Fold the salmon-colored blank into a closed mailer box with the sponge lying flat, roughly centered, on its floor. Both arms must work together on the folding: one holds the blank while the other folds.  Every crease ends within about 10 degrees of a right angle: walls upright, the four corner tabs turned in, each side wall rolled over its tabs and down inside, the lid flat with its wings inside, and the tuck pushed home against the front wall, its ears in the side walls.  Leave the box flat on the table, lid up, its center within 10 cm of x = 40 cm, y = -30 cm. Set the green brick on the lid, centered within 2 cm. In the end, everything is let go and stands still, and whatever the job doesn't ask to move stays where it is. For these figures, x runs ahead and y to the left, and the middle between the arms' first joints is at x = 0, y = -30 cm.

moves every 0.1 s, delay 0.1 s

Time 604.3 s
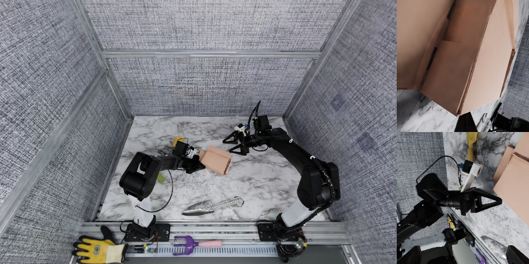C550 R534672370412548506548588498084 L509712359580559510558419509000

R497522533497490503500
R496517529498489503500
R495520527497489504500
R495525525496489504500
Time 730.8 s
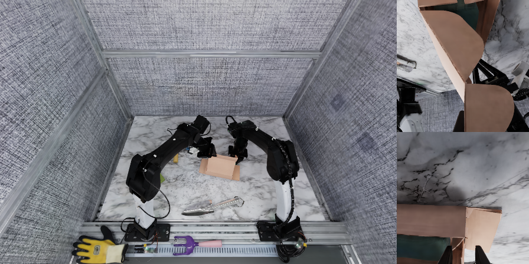C550 R550709363489597477598506480023 L522680358561579499521485597002

R498506504503500501492
R498503504502500501492
R499501504502500501490
R500500504502500501494
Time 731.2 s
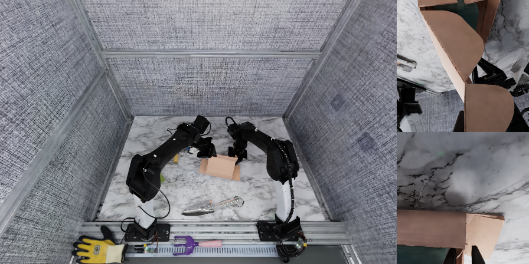C550 R550711363489597477598506481012 L522680358561579499521485597002

R500500504502500501488
R500500503502500501491
R500500503
R500500502
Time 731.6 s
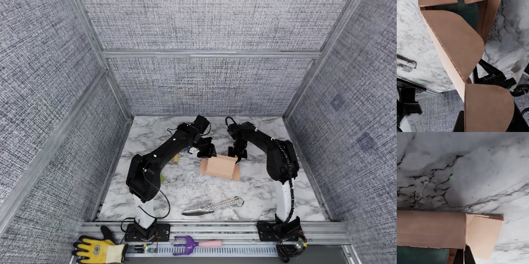C550 R550711364489597478598506481001 L522680358561579499521485597002

R501500505
R502500508
R501500511
R501500514
R501500517
R501501517
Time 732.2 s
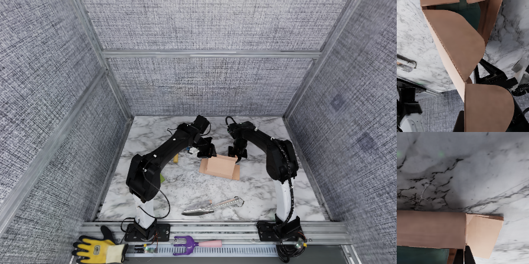C550 R550711365489597477598506480001 L522680358561579499521485597002

R501501515
R501501515
R501501516
R500501515
